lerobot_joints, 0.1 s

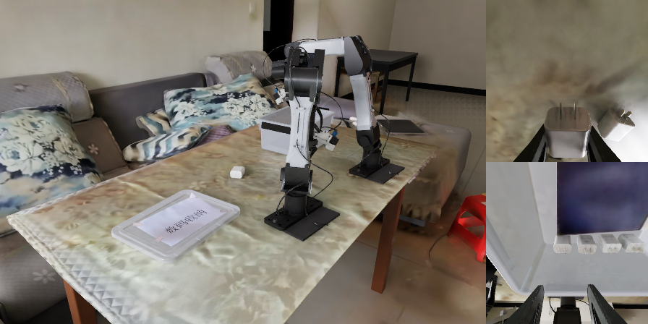R joints 8 105 98 -92 0 0, 295 -188 164, -17 -2 -99, 13 -99 0, 51. L joints -59 89 58 -59 0 72, 133 13 67, 1 1 -100, -76 65 0, 41. Camera -533 988 553, 64 -66 -39, -71 -70 0
{"right_j1.pos": 7.6, "right_j2.pos": 105.3, "right_j3.pos": 97.7, "right_j4.pos": -92.3, "right_j5.pos": -0.4, "right_j6.pos": 0.3, "right_grip.pos": 55, "left_j1.pos": -58.9, "left_j2.pos": 88.6, "left_j3.pos": 57.9, "left_j4.pos": -59.3, "left_j5.pos": -0.5, "left_j6.pos": 72.0, "left_grip.pos": 45}

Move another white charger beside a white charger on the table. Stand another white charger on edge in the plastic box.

{"right_j1.pos": 7.6, "right_j2.pos": 105.3, "right_j3.pos": 97.7, "right_j4.pos": -92.3, "right_j5.pos": -0.4, "right_j6.pos": 0.3, "right_grip.pos": 54, "left_j1.pos": -59.5, "left_j2.pos": 88.7, "left_j3.pos": 59.3, "left_j4.pos": -59.5, "left_j5.pos": -0.3, "left_j6.pos": 86.4, "left_grip.pos": 33}
